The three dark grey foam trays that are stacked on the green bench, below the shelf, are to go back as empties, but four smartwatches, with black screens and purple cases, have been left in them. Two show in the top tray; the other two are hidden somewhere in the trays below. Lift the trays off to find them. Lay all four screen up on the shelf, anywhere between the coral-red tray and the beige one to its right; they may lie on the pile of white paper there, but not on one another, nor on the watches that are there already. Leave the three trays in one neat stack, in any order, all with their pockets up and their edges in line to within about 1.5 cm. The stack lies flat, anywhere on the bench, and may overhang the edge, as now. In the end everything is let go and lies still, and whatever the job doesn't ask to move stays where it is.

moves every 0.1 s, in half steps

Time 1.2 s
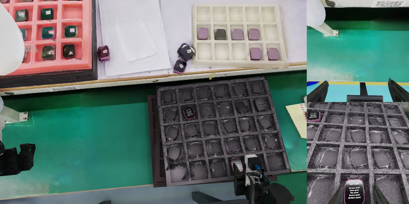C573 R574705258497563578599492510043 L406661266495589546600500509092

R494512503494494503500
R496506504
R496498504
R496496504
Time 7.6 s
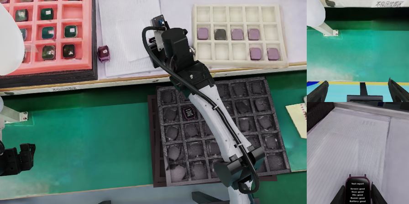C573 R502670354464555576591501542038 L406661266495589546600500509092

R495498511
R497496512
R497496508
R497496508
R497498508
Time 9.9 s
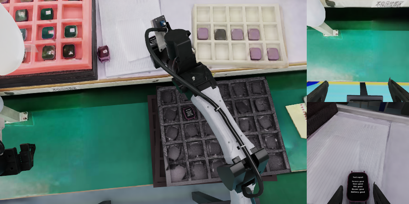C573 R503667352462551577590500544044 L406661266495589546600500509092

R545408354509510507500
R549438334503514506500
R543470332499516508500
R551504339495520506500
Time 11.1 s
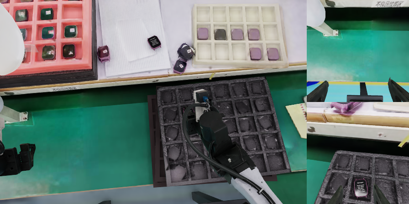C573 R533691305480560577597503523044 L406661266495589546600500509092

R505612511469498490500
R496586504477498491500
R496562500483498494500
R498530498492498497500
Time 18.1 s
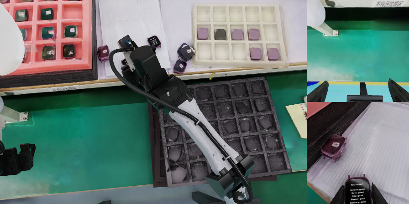C573 R480670336453560565581501558039 L406661266495589546600500509092

R486494500504494498490
R486494500504496498490
R486494500
R488494499
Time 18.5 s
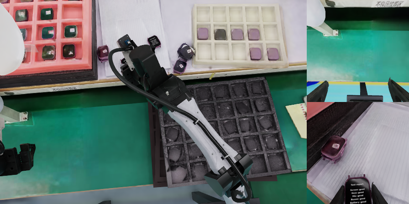C573 R479670337453560565581500559039 L406661266495589546600500509092

R494494497
R496496498
R496494496
R498494498
R498494498
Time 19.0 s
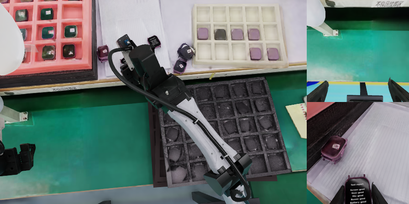C573 R479671337452560565581500559039 L406661266495589546600500509092

R498494498500498502514 L500500500500500500462
R498494498500500502505 L500500500500500500462
R498492498 L500500500500500500482
R500484498504500502495
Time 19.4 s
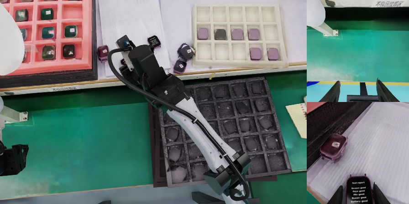C573 R478672337452561564580500560044 L406661266495589546600500509054

R502484498
R502484498
R502484498
R507464495506500505500 L528506503500510498500
R509444489509500507500 L554514506502518498500
R525418473515500512500 L598524509504532496500
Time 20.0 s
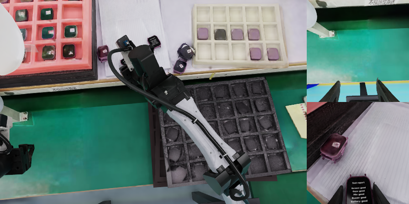C573 R478671337452560564580500560044 L412663267499589546600500501054

R541390458520500514500 L624528508507538495500
R579392424511508509500 L644532506507544493500
R605410405500516504500 L650536507507546493500
R626448398492522499500 L654540508505546493500
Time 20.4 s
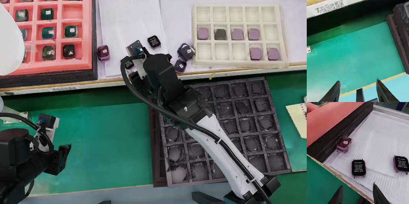C573 R488657324451555567581501559044 L437668270516586548596498472054

R638480401486526496500 L654542508503546492500
R652504417484530496500 L654542508503546492500
R661512430484532496500 L654548510501548494500
R668514443484532496500 L654554510500548496500
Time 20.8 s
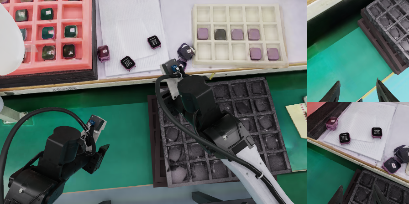C573 R512656309461562568587502548044 L464674273533582546584497445054

R669514449485530494500 L656554508500552496500
R668516459484528496500 L659552504500554496500
R663520462484522496500 L661552502500558496500
R657524464484518496500 L665546503503560494500
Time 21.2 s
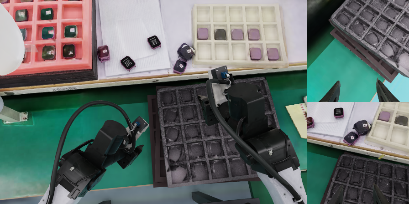C573 R542658303476569568595503530044 L489684275545582535565496424054

R651526463483514494500 L668530507507560493500
R647526462483512494500 L672520508509562489500
R647524462484510496500 L672520508510564487500
R645522462486508496500 L672524508510570487500
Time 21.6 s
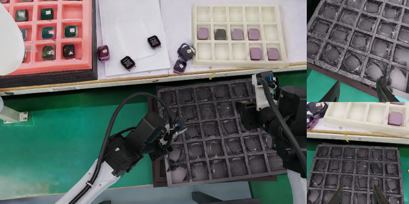C573 R567661299487576563598502517044 L513691277555580523543496410054

R641520462486506496500 L672528506512574487500
R624514468491504495500 L671532503512556485500
R611510480493502495500 L667536501512538485500
R582504489494498495500 L649536501510520485500
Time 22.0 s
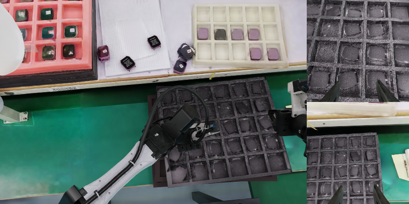C573 R593666293495582556600501506044 L543700280564576509514500401054

R559500491496496498500 L632534505508512485500
R529494495500494498500 L584536506503504492500
R512492499502494500500 L552538506498500498500
R500492500 L526522505
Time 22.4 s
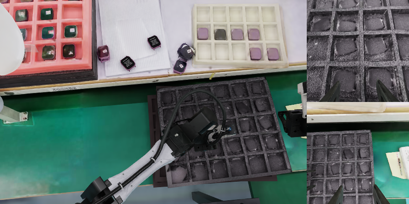C573 R599666292496583555600500507044 L555707281567574508510501401054

R500494500 L518506504
R500494500 L514498500
R502494500 L514496500
R500496500 L512498499
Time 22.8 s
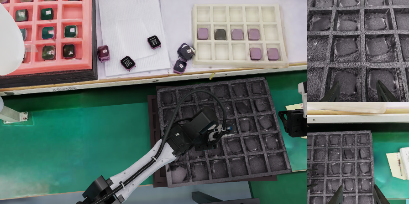C573 R599666292495583555600500508044 L556707281567574508511501401054

L512498499
L510502497
L508502497
L504502498
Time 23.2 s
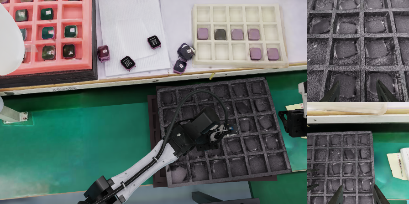C573 R599666292494583555600501508044 L557707281567574508511501401054

hold
hold
hold
L503512494500502502478
L506522487498502504478
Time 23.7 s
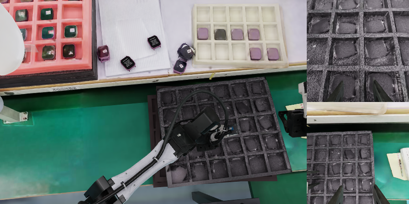C573 R599666292494583555600501508044 L557708281567574508511501401037

L505532489495502506489
L503538490495502507500
L501528494497500506500
L496514496
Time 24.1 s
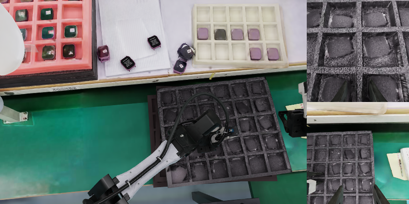C573 R599666292494583555600501508044 L558713280565576506510499401032

L496502496
L496500496
L496500496
L496500496
L496500496
L496500496
L496500496
L496502498
L496502498
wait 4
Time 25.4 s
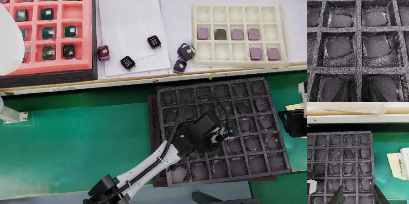C573 R599666292494583555600501508044 L558713279565576506510499401032

L498500498498500500468
L498500498498500500468
L498500498498500500490
L498500500500500500491
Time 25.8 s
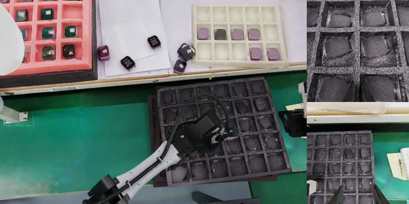C573 R599666292494583555600501508044 L558713279565576506510499401010

L498500500500500500491
hold
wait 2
L498480502
L500462500502500498491
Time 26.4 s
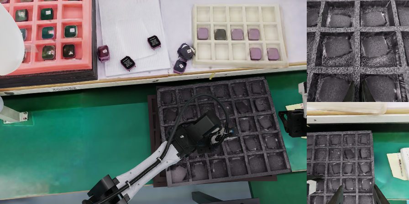C573 R599666292494583555600501508044 L558713279565576506510499401010

L480438500502502498491
L462422500
L428420498500500496491
L403428499503502492491
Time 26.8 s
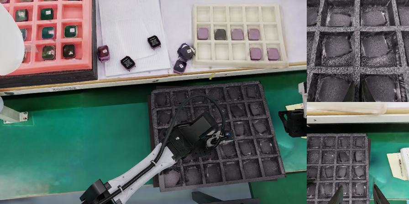C573 R599666292494583555600501508044 L549709275560580503509496401010

L373438506505502491491
L356444510507502489491
L350450505509504489491
L353454501511506489491
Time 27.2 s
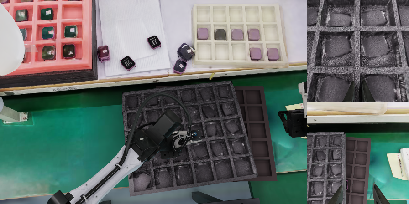C573 R599666292494583555600501508043 L522707273559581503513494401010

L355456498512510487491
L357458498512512487491
L357460498512512487491
L360462496514514487491
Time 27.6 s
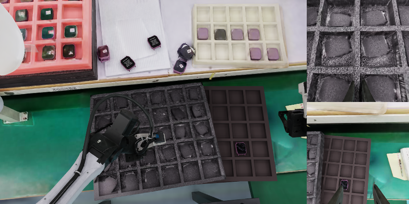C573 R599666292494583555600501508043 L494705271558581502514492401010

L360464496515514488491
L359466498516516486491
L359470500518516486491
L361472500519518488491
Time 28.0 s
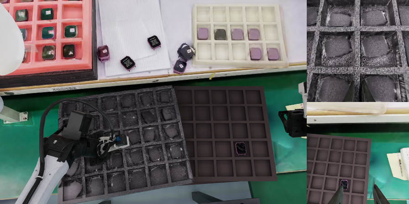C573 R599666292494583555600501508043 L466704268559581500515489402010

L363476502521518488491
L361478504523520491491
L378484510525520491491
L397490520529520493491
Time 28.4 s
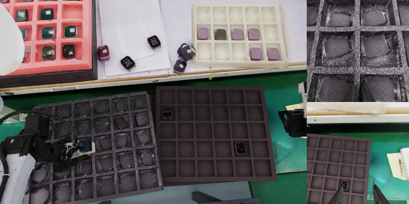C573 R599666292494583555600501508043 L442704264561579498514487402010

L420500529529518493491
L430508530525516495491
L454528529521512496491
L473544529518510498491
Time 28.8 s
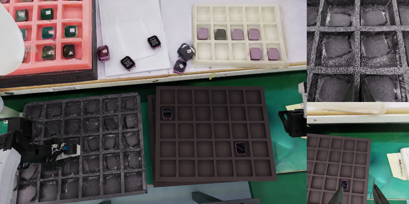C573 R599666292494583555600501508043 L432708265562579500509493401010

L489558523514508498491
L494568513507504495491
L497570512505502494491
L497568512
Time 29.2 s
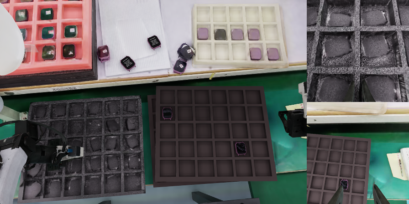C573 R599666292494583555600501508043 L432719265562579501506497400010

L497552512
L496540514
L496528516
L496526516
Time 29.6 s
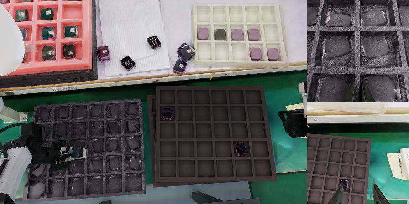C573 R599666292494583555600501508043 L432726265562579501506496400010

L496526514
L496526516
L496518514
L497512512
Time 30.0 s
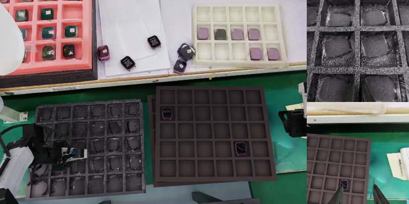C573 R599666292494583555600501508043 L432729265563578502505498400010

L495508511
L495508511
L495508511
L495506511
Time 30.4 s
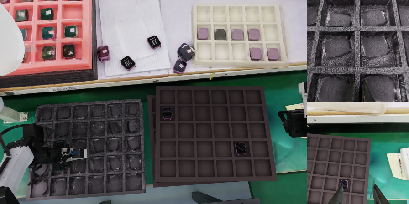C573 R599666292494583555600501508043 L432730266563577502505498400010

L495502509
L497500510
L497500510
L497500510
R491516489512502497500 L497500510500498500540
R480530478523502495500 L497500510500498500540
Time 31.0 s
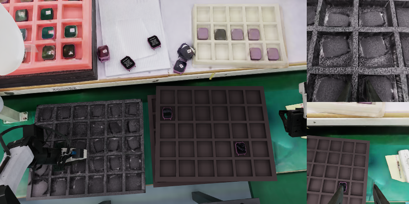C573 R599666292497580560600498508043 L432730265564577500505496400035

R461560453535502492500 L494482519510498503531
R450578444543502493500 L491464529521500508506
R443598439549502496500 L497438528519500508500
R442604443551502498500 L504414521513500506500
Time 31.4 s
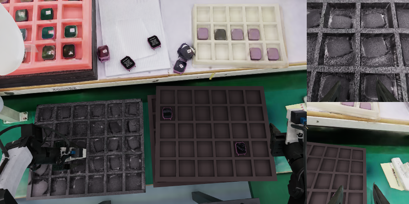C573 R594674284508555583599483502043 L432727266563577503506499400053

R441616449542500501500 L532394518506500503500
R445622455532498504500 L560388517498500500500
R456642465494500515500 L589406518
R463662470461502524500 L598426519
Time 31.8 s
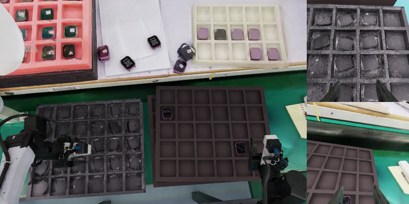C573 R585691276506541591599483501043 L441714267562578499503496400053

R482648484449504524500 L587448514504494498500
R495632493449504520500 L569458512504492498500
R499608494456504515500 L541466509502492496500
R495590489464502512500 L524470505502494496500
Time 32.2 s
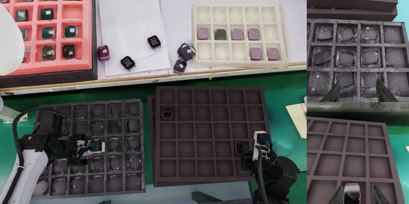C573 R584708276502562578600493502043 L450711268562579499506495400053

R493558489479502508500 L511474505506496497500
R493540491487500507500 L511474507508498497500
R493530491491500505500 L511474505510500497500
R491530491491500505500 L512474503508502497500
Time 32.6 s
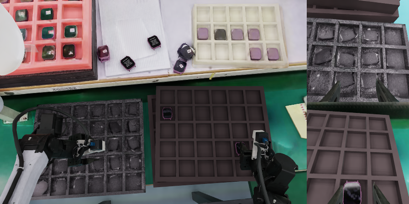C573 R584710276502566575600495502043 L451710268562579501507495400053

R493528491492500503500 L510478503508502497500
R493528491494500503500 L506486505
R493526491494500503500 L504490504
R494516495 L502494504
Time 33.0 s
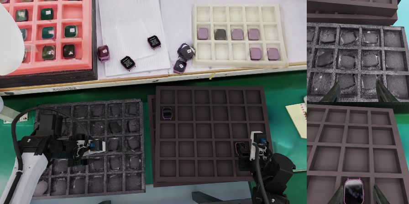C573 R583713274501568573600496502043 L452709268563578502507497400053

R498506500 L502494504
L500496502
hold
hold
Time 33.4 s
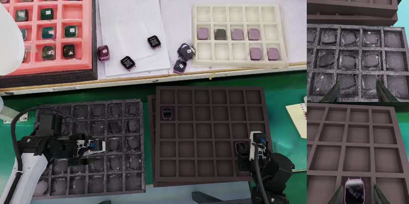C573 R583714274501568573600497502043 L452708269563578503507498400053

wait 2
R498512498496500502500
R494524495492500503500
R494530495487500505500
R497528494487500505500
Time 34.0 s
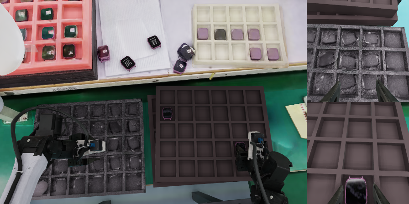C573 R583717274500571570600498502043 L452708269563578503507498400053

R498526496487502505500
R498524496490500503500
R498516498492500503500
R498506498
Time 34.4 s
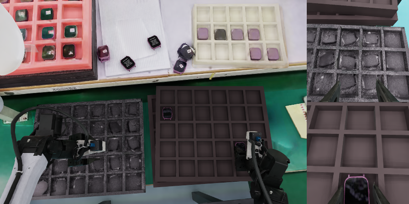C573 R582721273498576565600501502043 L452708269563578503507498400053

hold
hold
R500498500500500500485
R500498500500500500485
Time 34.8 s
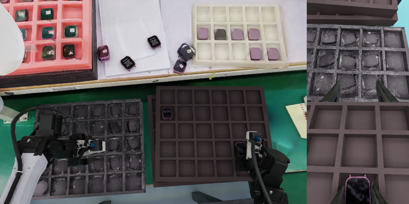C573 R582722273498576565600501502038 L452708269563578503507498400053

R500498500500500500491
R500498500500500500491
R500498500500500500491
R502478504510500497490
R503458508519500494490
R502434504531500489490
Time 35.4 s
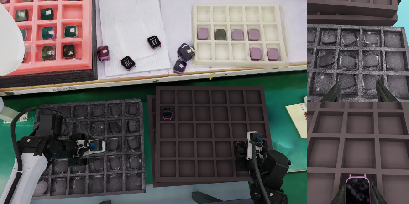C573 R582719273499574567600500502038 L452708269563578503507498400053

R500418500538500486490
R494396495550500484490
R491388491554500482490
R481388494559500481490
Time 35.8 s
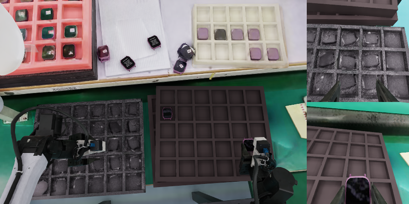C573 R581699273505547588599488501038 L452708269563578503507498400053

R474394499559502481490
R456398517540498488490
R446398528521496494490
R428398546502496500490
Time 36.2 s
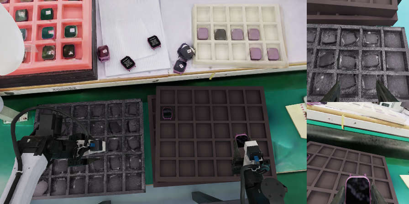C573 R569685276496531595598481510038 L452708269563578503507498400053

R415384561500496504490
R403392571495496506490
R401402577493496507490
R396404579493494509490
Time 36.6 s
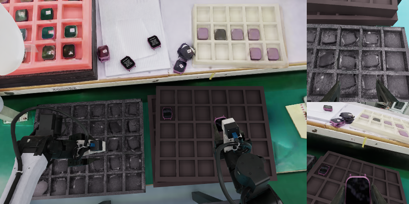C573 R549672288486539591596482522038 L452708269563578503507498400053

R391406576493490509490
R384410579493486511490
R382412581493484511490
R379420589492480513490
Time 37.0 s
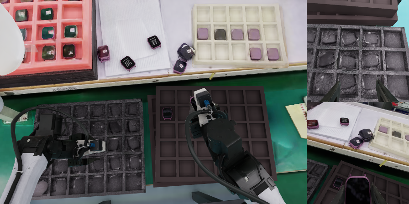C573 R530662302480547586594485530038 L452708269563578503507498400053

R373430594490476515490
R372444600488472515490
R371452604488470515490
R380468601488470515490
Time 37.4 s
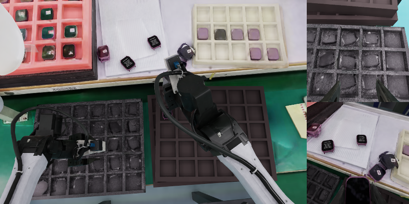C573 R510657320469555578590492542038 L452708269563578503507498400053

R390480598488470515490
R410504580487476509490
R428520568487482505490
R454530547490490501490
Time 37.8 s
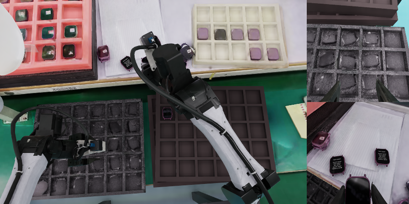C573 R495662333461562568586499551038 L452708269563578503507498400053

R472532535494494501490
R483528522496496500490
R488522517498496500490
R492516515
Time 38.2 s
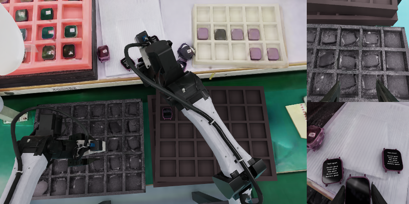C573 R493669336462566564585499552038 L452708269563578503507498400053

R492514513500496502490
R493508511
R495510509
R495506509
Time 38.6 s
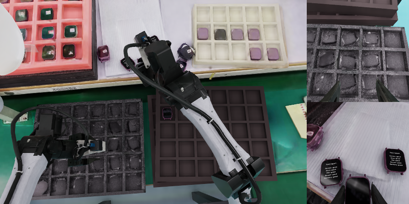C573 R492670337461566564585499552038 L452708269563578503507498400053

R497502510
R497502510
R497502510
R499500508
